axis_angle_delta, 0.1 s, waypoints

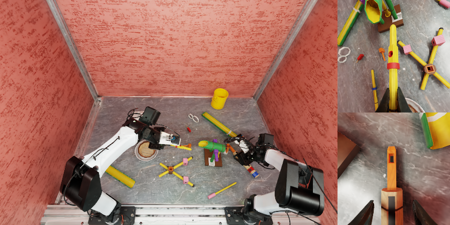R 286 -334 25, 43 26 -86, 52 -86 0, 52. L 275 58 172, 11 -59 -80, -92 23 -30, 11. Camera -116 61 883, 63 -1 -77, 0 -100 1

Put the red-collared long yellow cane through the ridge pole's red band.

right position: 0.4 0.4 -0.8; rotation: 0.19 0.07 0.98 0.9; gripper: 5.0
left position: 0.0 0.0 0.0; rotation: 0.16 -0.70 -0.69 0.7; gripper: 0.0
